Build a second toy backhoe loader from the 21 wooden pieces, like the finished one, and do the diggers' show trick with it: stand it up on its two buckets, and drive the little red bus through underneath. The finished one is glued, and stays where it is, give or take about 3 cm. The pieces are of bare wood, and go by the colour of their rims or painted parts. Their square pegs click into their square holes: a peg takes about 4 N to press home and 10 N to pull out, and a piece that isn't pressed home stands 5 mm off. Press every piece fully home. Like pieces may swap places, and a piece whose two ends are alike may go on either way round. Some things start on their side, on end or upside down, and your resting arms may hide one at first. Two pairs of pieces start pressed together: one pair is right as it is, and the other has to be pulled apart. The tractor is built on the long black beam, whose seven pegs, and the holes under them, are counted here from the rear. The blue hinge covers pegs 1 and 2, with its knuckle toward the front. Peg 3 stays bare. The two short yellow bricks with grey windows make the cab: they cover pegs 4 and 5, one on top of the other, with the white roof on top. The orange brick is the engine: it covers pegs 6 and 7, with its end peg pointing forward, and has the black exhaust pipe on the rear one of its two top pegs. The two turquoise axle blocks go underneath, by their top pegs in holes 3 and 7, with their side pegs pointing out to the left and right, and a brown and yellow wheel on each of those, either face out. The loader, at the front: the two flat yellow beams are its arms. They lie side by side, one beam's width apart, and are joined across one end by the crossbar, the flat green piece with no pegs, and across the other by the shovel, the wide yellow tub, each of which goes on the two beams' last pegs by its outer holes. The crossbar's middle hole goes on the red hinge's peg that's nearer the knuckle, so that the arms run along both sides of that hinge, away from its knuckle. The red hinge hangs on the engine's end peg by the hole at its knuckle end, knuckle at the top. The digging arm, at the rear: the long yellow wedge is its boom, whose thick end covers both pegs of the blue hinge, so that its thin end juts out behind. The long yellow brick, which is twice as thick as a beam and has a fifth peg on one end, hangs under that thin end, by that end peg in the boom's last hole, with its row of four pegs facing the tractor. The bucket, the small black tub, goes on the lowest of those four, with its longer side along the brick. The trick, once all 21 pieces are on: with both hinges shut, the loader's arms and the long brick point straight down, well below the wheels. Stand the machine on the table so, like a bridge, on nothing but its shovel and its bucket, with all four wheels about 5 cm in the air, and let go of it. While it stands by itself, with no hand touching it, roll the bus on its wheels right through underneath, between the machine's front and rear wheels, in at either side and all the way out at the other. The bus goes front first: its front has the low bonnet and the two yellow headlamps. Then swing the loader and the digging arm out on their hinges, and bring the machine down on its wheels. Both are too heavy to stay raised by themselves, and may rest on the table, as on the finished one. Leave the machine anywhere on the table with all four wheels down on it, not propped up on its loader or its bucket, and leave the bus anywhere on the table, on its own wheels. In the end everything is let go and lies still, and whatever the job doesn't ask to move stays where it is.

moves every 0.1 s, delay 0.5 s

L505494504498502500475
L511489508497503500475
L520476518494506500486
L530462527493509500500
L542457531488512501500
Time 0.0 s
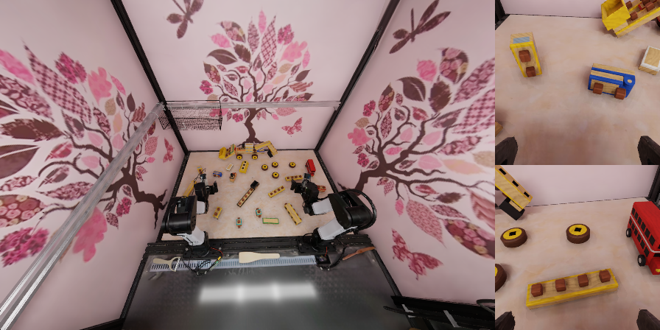C551 R588697383502535594600504496094 L433704377496540592600497506093

L550462527482514502500
L559473518476516503500
L562482511473516505500
L564495500470517507500
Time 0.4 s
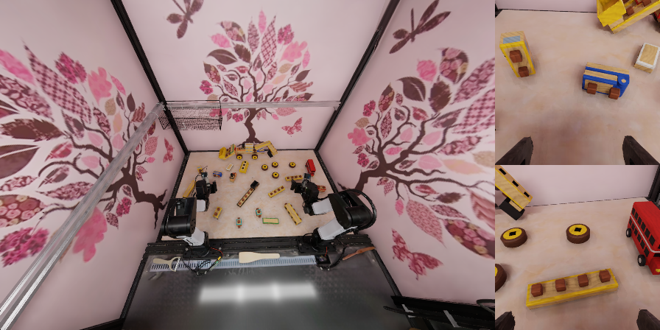C551 R588697383502535594600504496094 L436702380499544590600497503068

L565502492469517508500
L565504480469518510500
L565503474470518511500
L562507463471519512500
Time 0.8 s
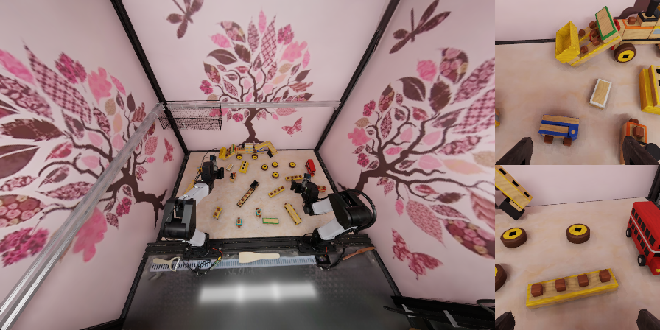C551 R588697383502535594600504496094 L455681395514552584599497486068

L558511455472519514500
L552519445472519515500
L548522439473519516500
L536532440476516516500
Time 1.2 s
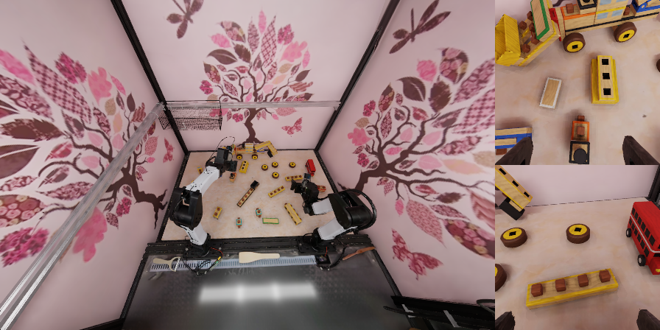C551 R588697383502535594600504496094 L478676396525572565595497468068

L527539445480514515500
L513541461485509511500
L506540477491505507500
L499535488494502505500
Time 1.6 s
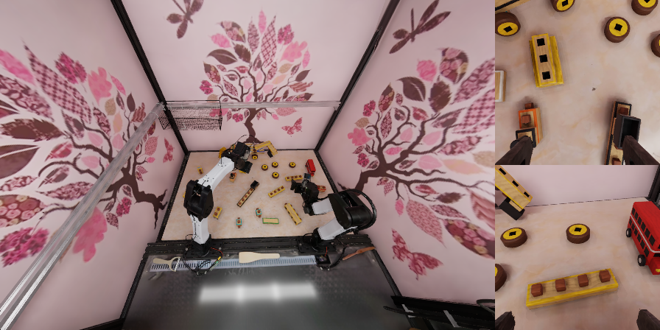C551 R588697383502535594600504496094 L500678386527587541586497449068

L500528494497501503500
L502516499
L502509499
L501506498
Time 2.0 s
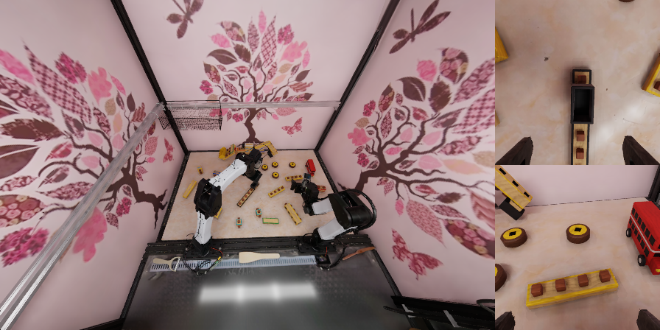C551 R588697383502535594600504496094 L509688373522594524580497439068

L500506497
L499507496497501502500
L499507495497501502500
L499507495497501502500
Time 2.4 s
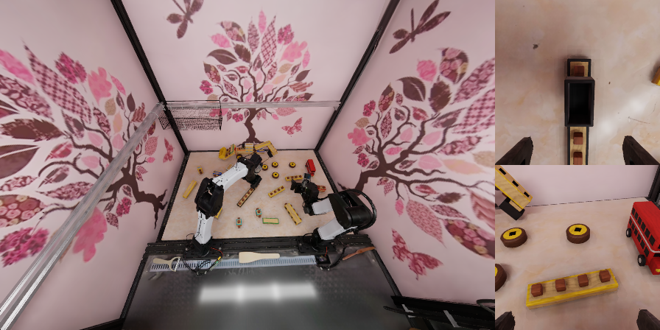C551 R588697383502535594600504496094 L508693372521595522580497440068

L499506495498501502500
L499506496498501502500
L498506496498501502500
L498506495497501502500
L498506495497501503500
L498506495497501503500
L500512497497501503500
L502517498497501503500
L505525502498501502500
L508531505498501502500
L508534505
L508534504
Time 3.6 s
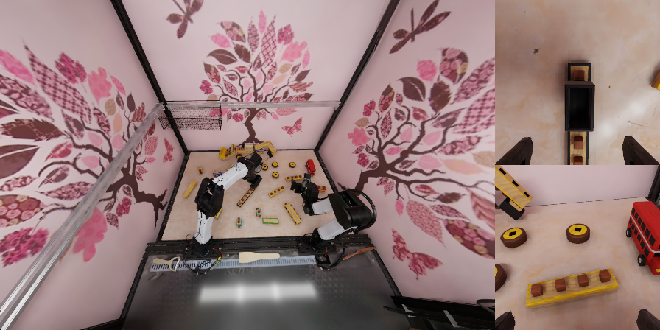C551 R588697383502535594600504496094 L509694373521595523580497440068

L506527502
L505520500
L503515499
L502513497
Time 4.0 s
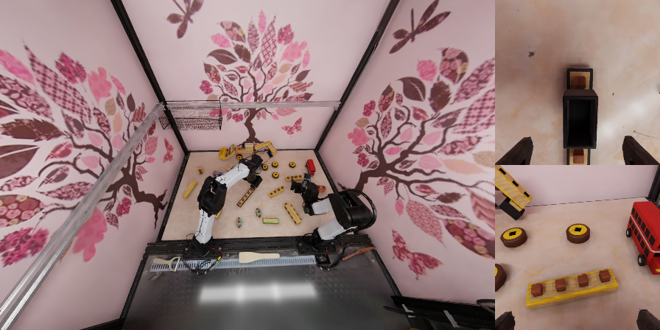C551 R588697383502535594600504496094 L510701375521595522580497440068

L501512496
L500511495498501502500
L500509494497501502500
L500509493497501502500
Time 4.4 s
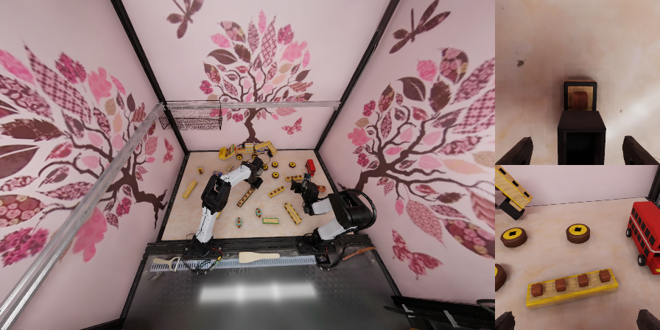C551 R588697383502535594600504496094 L512707377521595522580497439068

L499508493497501502500
L499508493497501502500
L499508494497501503500
L499508494497501503500
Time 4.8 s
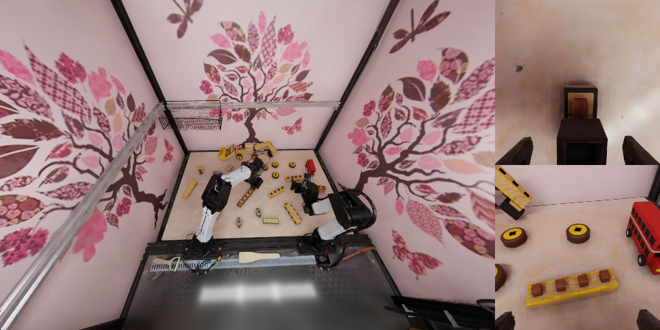C551 R588697383502535594600504496094 L512708378521595523580497439068

L499508494497501503500
L499507494498501502500
L499506494498501502500
L499505494498501502500
L499505494498501502500
L499505494498501502500
L499505494498501502500
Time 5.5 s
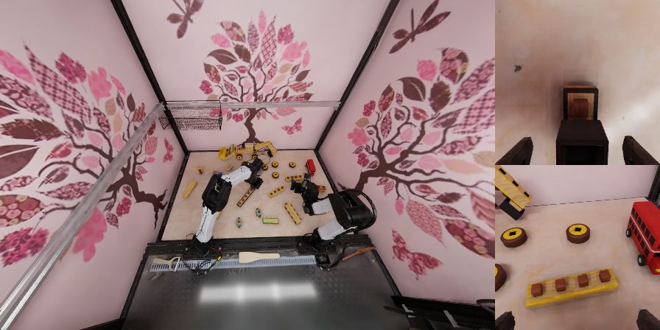C551 R588697383502535594600504496094 L512708377521595523580497439068

L499505494498501502500
L498505495498501502500
L498505495
L497505496
L497505496
L497505496
L497505496
L497505496
L498504496
L498503497
L498502497
L498502497
L498502497499500501460
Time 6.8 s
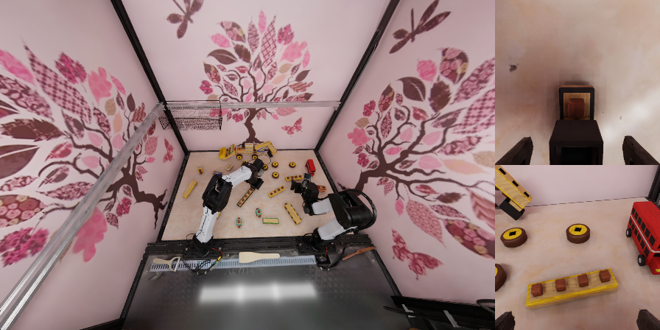C551 R588697383502535594600504496094 L512709377521595522579497439068

L498502497499500501460
L499502498499500501460
L499502498499500501470
L499501498499500501470
L499502498499500501470
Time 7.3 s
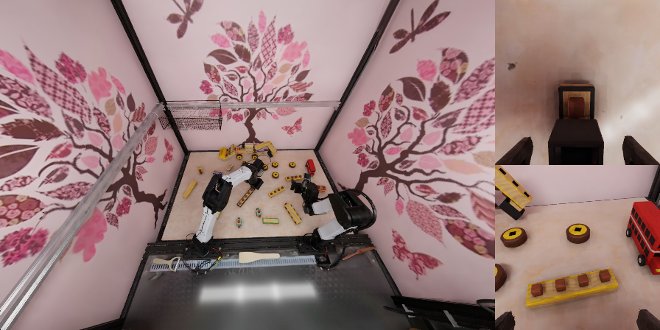C551 R588697383502535594600504496094 L512709377521595522579497439059

L499502498
L499501498
L499501498
L499502498
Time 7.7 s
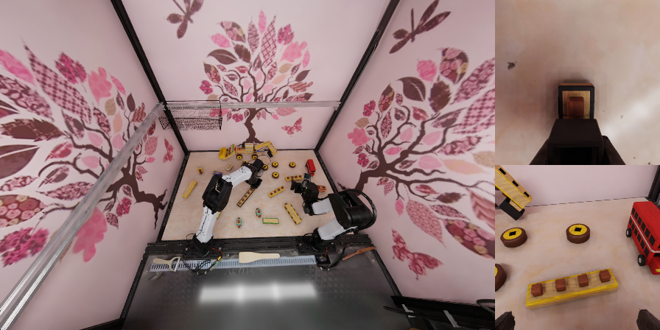C551 R588697383502535594600504496094 L512709376520595522579497439031

L499502498
L499502498
L499501498
L499502498
L499501498
L499501498
L499502498
L499502498
L499501498
R494496500501496498464 L499491498
R488492501502492496464 L499481498
R477484500504484492481 L499467498
R466475500507477489500 L500454500
R454466497511469485500 L502446501499495493490
R447462494513464482500 L502444499498490489490
R444460489516461480500 L505446495494481478490
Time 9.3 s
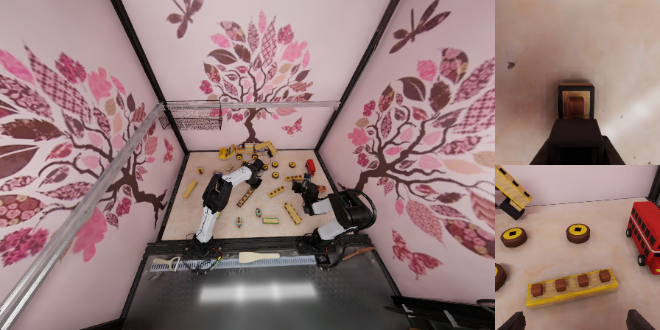C551 R588697383501535594600503497059 L512709376519596520579497439031

R442458485519460478500 L511442493491474468490
R443457479522460478500 L514436493488468460490
R444458474523461478500 L517435493486466455490
R448458468525462479500 L520437490482468453490
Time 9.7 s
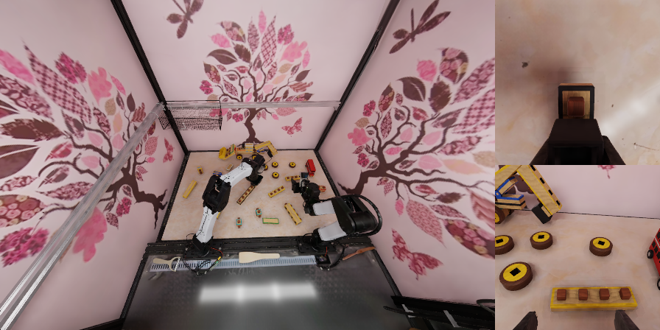C551 R577690382482528594597492521058 L513699376520596520580496441031

R451459464527463479500 L521437489479470452490
R455462459529464480500 L520434487476474452490
R458465455530464481500 L517431485475477451490
R462469453530466483500 L513428480473481452490
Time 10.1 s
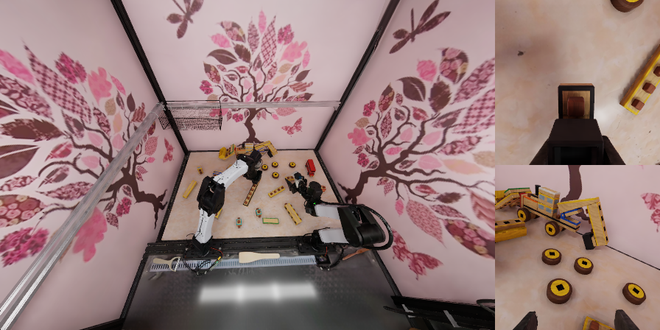C551 R562678375453517587580468550058 L514688374540590519588468466031

R465472452530468485500 L509426475471485452490
R467488464523475489500 L506426473472491456490
R469502477516482492500 L503428471473496459490
R475510490510490495500 L501446476480500467490
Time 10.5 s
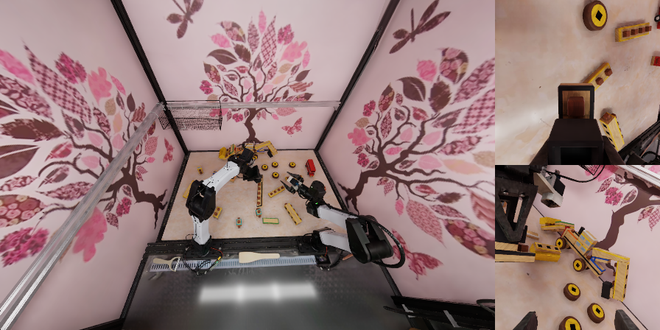C551 R549667363428506569552440560058 L517678369566574517574433505031

R482511497507495497500 L499463479485502473490
R491504499505499499500 L499478487492504481490
R496501500504500500500 L500485493498504486490
L500482497503504488490
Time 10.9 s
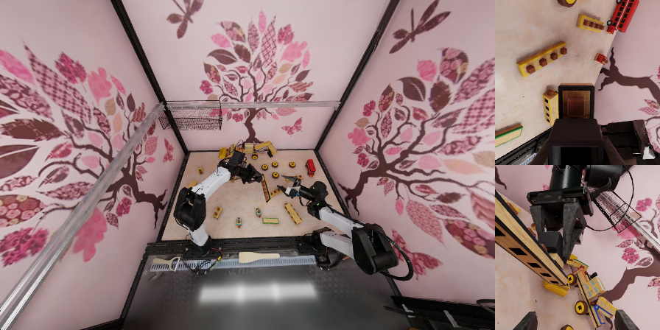C551 R539663350412501548529421555058 L517666362586550513542418540031

R499502500 L500483498504504490490
R499504500 L500484498504503491490
R499505500 L500484499505503492490
R499505500 L499486499504503493490
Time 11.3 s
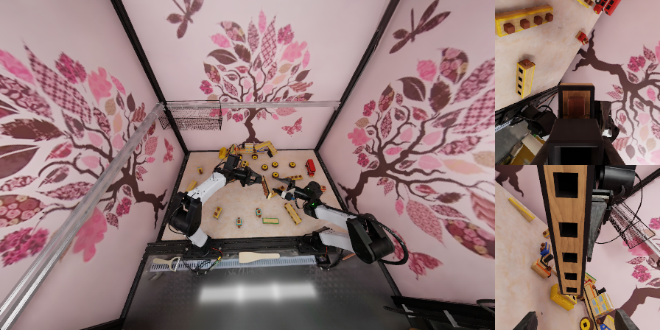C551 R535665349410501543524418552058 L517665358592538508528421554031

R499506500 L499485499504504493490
R499506500 L499485498504504494490
R500506500 L499485498504503494490
R500506500 L500486498503503494490
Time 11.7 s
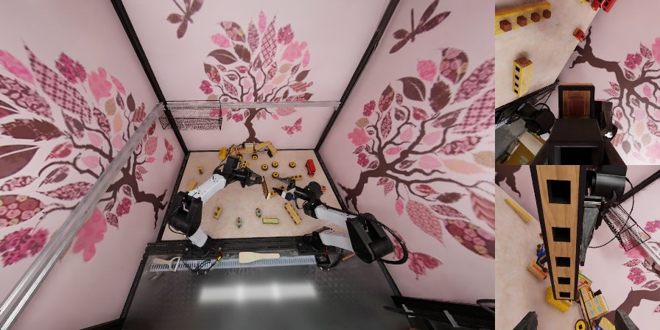C551 R535664349410499543525417551058 L517667358593535508526420554031

R500506500 L499486498503503494490
R499506500 L500484498503503494490
R499506500 L500484498503503494490
R499505500 L499484498503503494490
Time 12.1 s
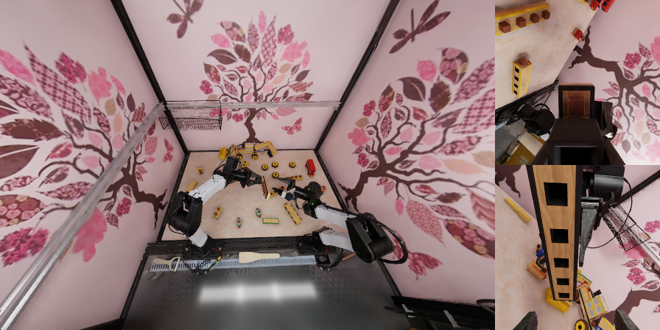C551 R535664349410499543525417550058 L517667358593535508525419553031

R500504499 L499485498503503494490
R500504499 L499485498503504495490
R500504499 L499484498503504495490
R500503500 L499484498503504494490
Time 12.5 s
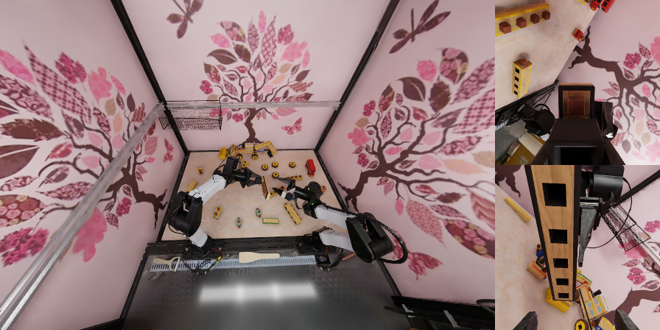C551 R535665349410499543525417551058 L517667358594534509525419553031

R500503500 L500484498503503494490
R500503500 L500484498503503494490
R499503500 L500484498503503495490
R500503500 L500484498503503495490
R499502499 L499484498503503495490
R500502499 L499485498503503495490
R500503500 L500484498503503495490
